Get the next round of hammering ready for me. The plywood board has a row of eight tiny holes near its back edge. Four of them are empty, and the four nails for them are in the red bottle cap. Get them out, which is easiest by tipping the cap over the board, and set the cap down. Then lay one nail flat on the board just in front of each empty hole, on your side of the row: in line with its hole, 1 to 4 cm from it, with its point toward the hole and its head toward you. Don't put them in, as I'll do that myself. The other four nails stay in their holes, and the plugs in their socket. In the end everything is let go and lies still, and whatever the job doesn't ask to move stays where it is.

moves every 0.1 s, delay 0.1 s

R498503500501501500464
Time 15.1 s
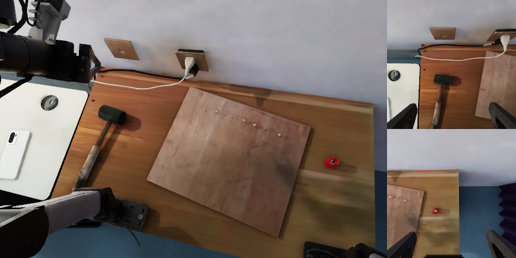C569 R602608289508589546598502480092 L430606328510587547598499481092

R497507500503502501464
R493515499506505501481
R489517498510507501500
R484520498516510501500
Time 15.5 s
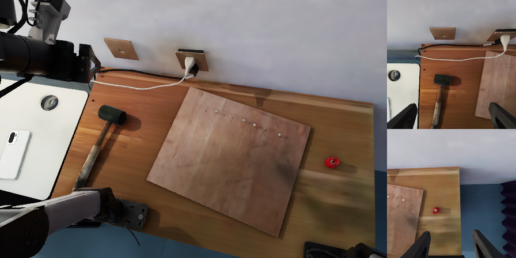C569 R600615287507589545597504477056 L430606328510587547598499481092

R483522502520512501500
R489515505518511501500
R491514509519513500500
R491516512521515500500
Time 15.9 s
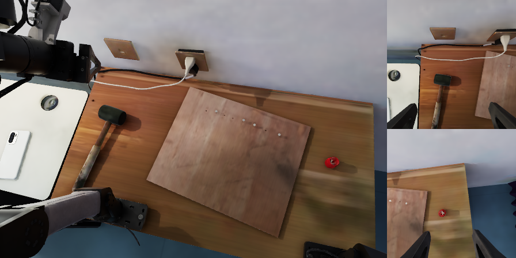C569 R594625285510583555595509469056 L430606328510587547598499481092

R490518508519514500500
R491516507520516500500
R493515509523518499500
R494514508520517499500
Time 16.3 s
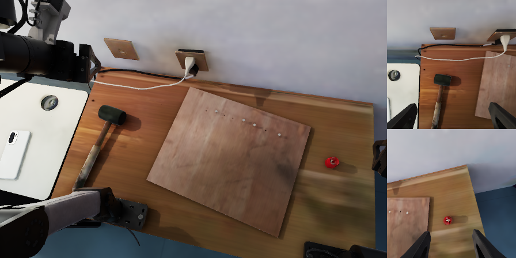C569 R588637284515576564592514462056 L430606328510587547598499481092

R495515507521519499500
R496513509523521499500
R496513507522519500500
R498513505523522500500
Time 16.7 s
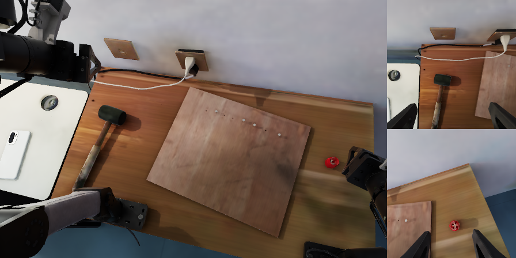C569 R582647284522568570588517456056 L430606328510587547598499481092

R498512506525524500500
R498511504523522500500
R499512503524524500500
R499513503524525499500
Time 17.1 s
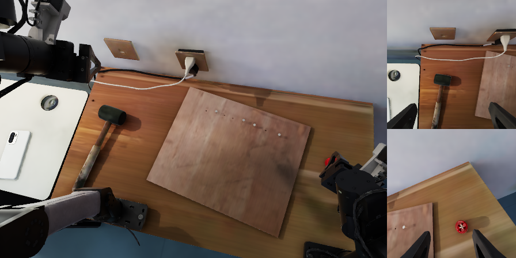C569 R578657284532557576583522449056 L430606328510587547598499481092

R499510503521521499500
R503508503520521499500
R504503504520520499500
R502502503517516499500
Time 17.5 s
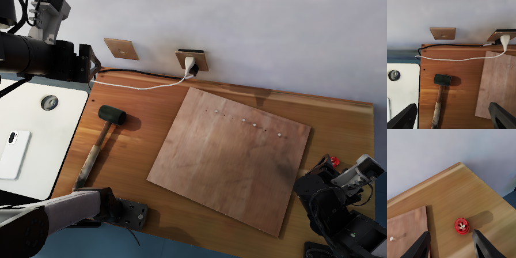C569 R575666284547546575574525438056 L430606328510587547598499481092

R505504502512513497500
R507500503510512496500
R506499504507510495500
R503497504505507495500
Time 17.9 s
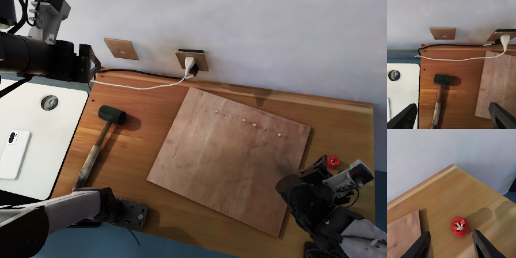C569 R577672284557542571569522431056 L430606328510587547598499481092

R502494506505506496500
R504494505503505495500
R506497505501505493500
R506497504500505493500
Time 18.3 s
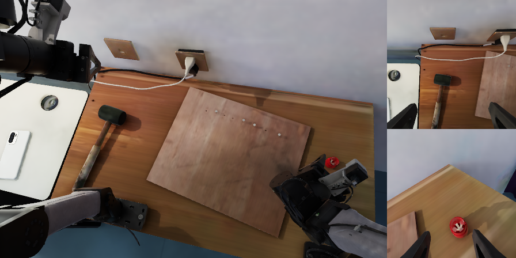C569 R576673285560541569567521429056 L430606328510587547598499481092

R506496503500505493500
R507495503500504494500
R507494502501504494500
R508494500501503494500
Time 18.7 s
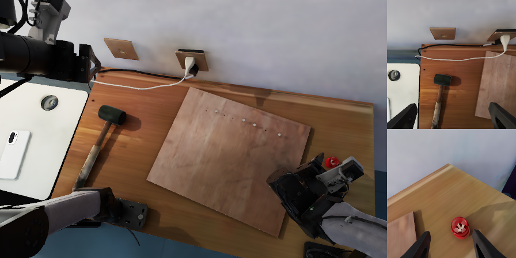C569 R577674286562541567566519427056 L430606328510587547598499481092

R505494500501502494500
R505492501502502495500
R505493500502502495500
R505492500502502495500
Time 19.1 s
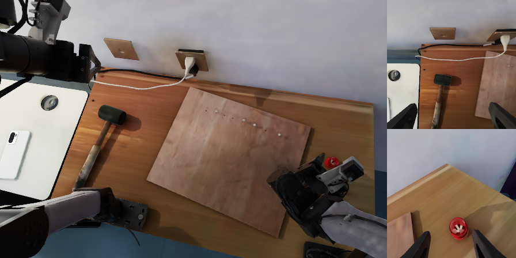C569 R577674286562541567566519427056 L430606328510587547598499481092

R504494500501502495500
R503495501501502497500
R503498499
R503500498
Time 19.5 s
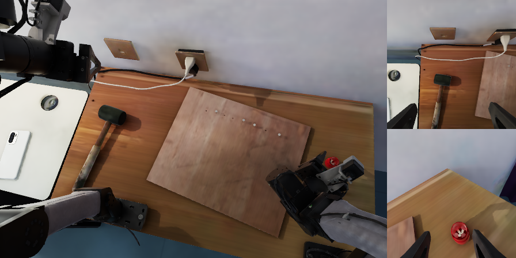C569 R577672287565537567565519426056 L430606328510587547598499481092

R502501497
R501501498
hold
hold
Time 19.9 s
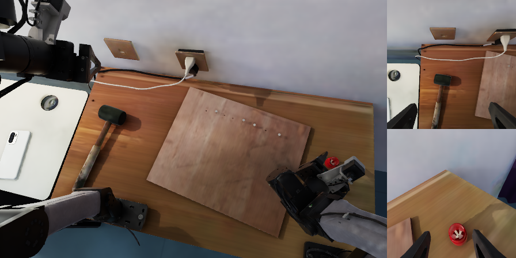C569 R578672286566537566565517426056 L430606328510587547598499481092

hold
hold
R501503501499500499500
R502505502497501499500
R505511504495504496500
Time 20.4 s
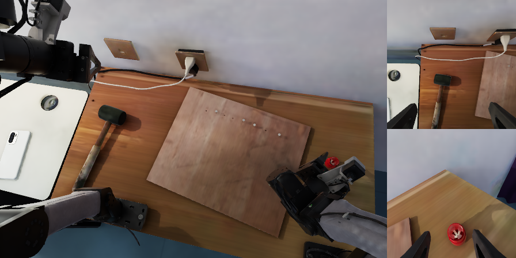C569 R579673286566537565565516425056 L430606328510587547598499481092

R507514507493505495500
R508516507492506495500
R509515505493505495500
R506514504494504496500
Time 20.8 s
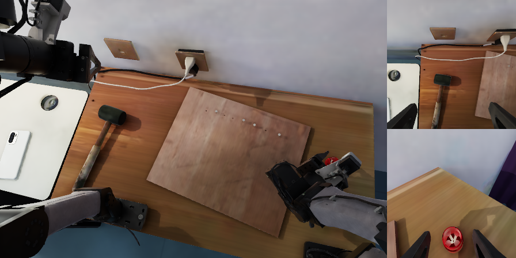C569 R581677288572538558560507421056 L430606328510587547598499481092

R505514503494503496500
R503511503495502497500
R503509502496502498500
R502505500
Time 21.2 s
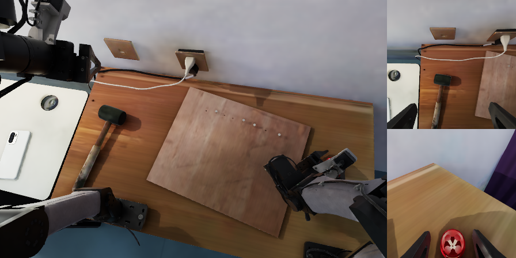C569 R583681289576538553557499418056 L430606328510587547598499481092

R502503499
R501502498499500499495
R502502498498500499495
R502502498498500499494
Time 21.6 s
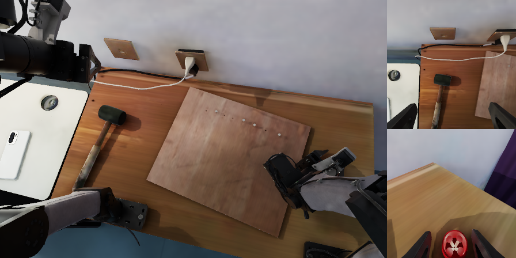C569 R583682290576538552557499418053 L430606328510587547598499481092

R501502498499500499494
R501502498499500499494
R501502498499500499494
R501501499499500499494
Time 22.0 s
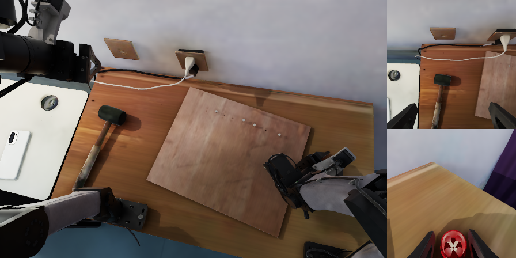C569 R583682289576538552557498418044 L430606328510587547598499481092

R500500499500500500494
R500500499500500500494
R500500499500500500494
R500500500500500500494
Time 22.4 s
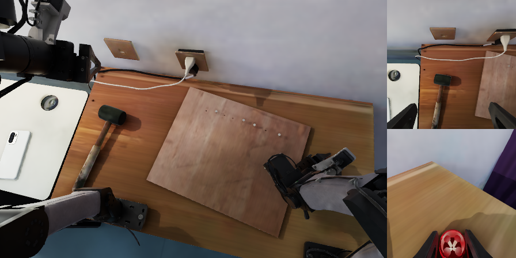C569 R583682289577538552557498418035 L430606328510587547598499481092

R500500500500499500494
R500500500500499500494
R500500500500500500494
R500500500500500500494
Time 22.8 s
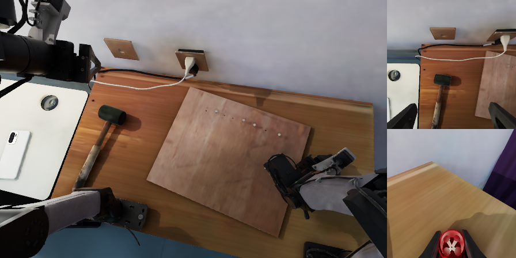C569 R583682289577538552557498418027 L430606328510587547598499481092

R500500500500500500494
R500500500500499500495
R500500500500500500495
R500497500502500501507
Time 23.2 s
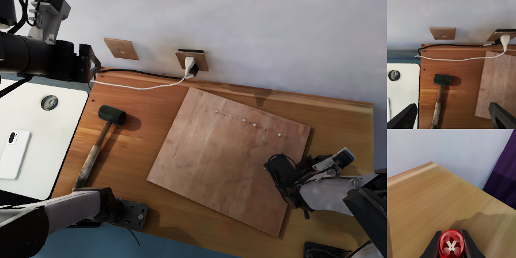C569 R583682289577538552557498418026 L430606328510587547598499481092

R500494500503500502500
R499486500507500505500
R499478501511500508500
R493473503512499511500
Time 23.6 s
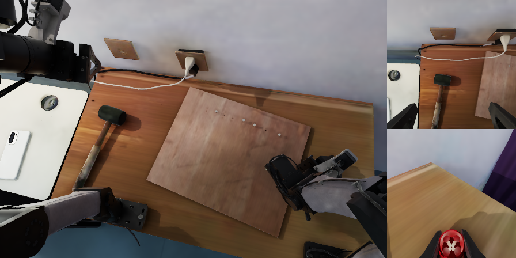C569 R583680288576538553557502418026 L430606328510587547598499481092

R489475503510499513500
R480484502502497514500
R472493500495496516500
R459499501489494519500
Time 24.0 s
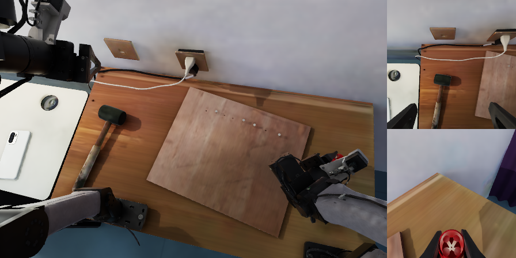C569 R581673290572540557557514419026 L430606328510587547598499481092

R453503500486493521500
R465505497487495517500
R465506494485496517500
R461505494483495518500
